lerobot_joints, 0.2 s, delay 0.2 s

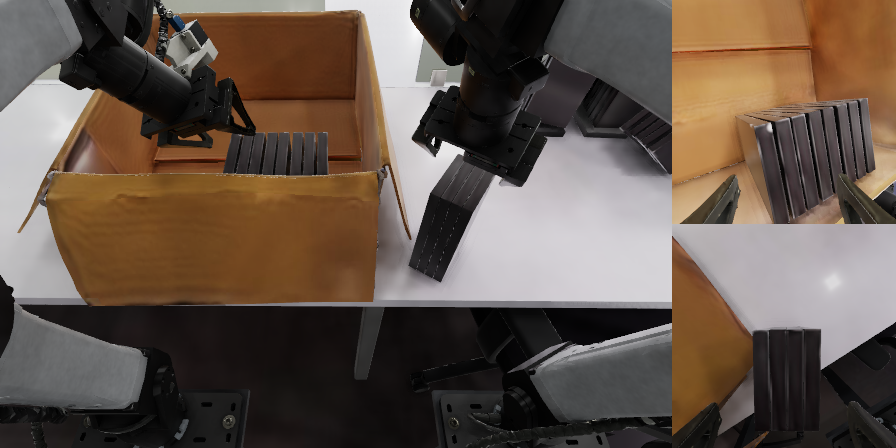R joints 27 79 82 -80 18 59, 259 -158 224, 32 -19 -93, -55 -83 -2, 88. L joints 0 81 77 -64 27 -1, 311 156 224, 35 -44 -83, -15 -90 42, 71. Camera -91 9 555, 61 0 -79, 0 -100 0
{"right_j1.pos": 26.8, "right_j2.pos": 79.3, "right_j3.pos": 81.5, "right_j4.pos": -80.0, "right_j5.pos": 18.1, "right_j6.pos": 58.6, "right_grip.pos": 94, "left_j1.pos": 0.3, "left_j2.pos": 80.6, "left_j3.pos": 77.3, "left_j4.pos": -64.3, "left_j5.pos": 26.6, "left_j6.pos": -1.0, "left_grip.pos": 77}

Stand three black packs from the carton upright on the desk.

{"right_j1.pos": 27.1, "right_j2.pos": 78.9, "right_j3.pos": 80.3, "right_j4.pos": -80.3, "right_j5.pos": 20.0, "right_j6.pos": 59.6, "right_grip.pos": 93, "left_j1.pos": 0.7, "left_j2.pos": 81.1, "left_j3.pos": 76.0, "left_j4.pos": -63.0, "left_j5.pos": 28.8, "left_j6.pos": -0.2, "left_grip.pos": 76}
